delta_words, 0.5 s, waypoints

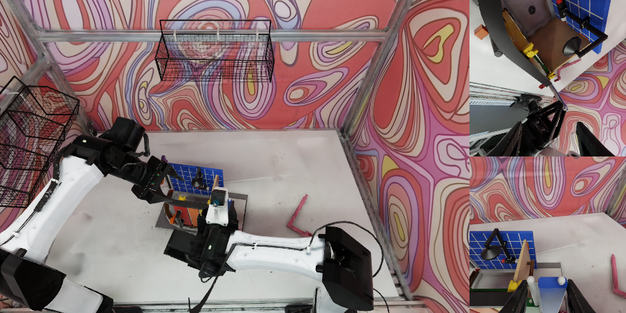R -29 649 365, 17 26 95, 99 0 -17, 37. L -164 602 385, 63 77 7, 49 -47 74, 54. Camera 872, 0 77 64, 100 0 0

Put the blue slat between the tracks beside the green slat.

R left 2 down 25 away 2 ccw 1 close 2 L right 0 tipaway 0 close 1
